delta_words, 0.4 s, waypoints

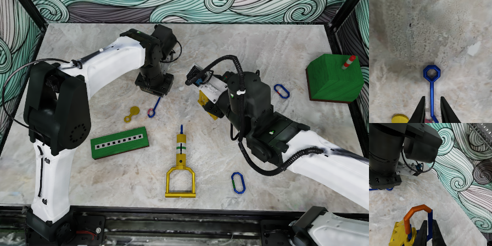R 57 491 352, -37 37 85, 62 -59 52, 6. L -96 663 419, 3 99 10, 93 0 -36, 19. Camera 698, -2 91 42, 100 2 0

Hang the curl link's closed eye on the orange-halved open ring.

R close 6 L right 1 down 22 away 1 ccw 1 open 1
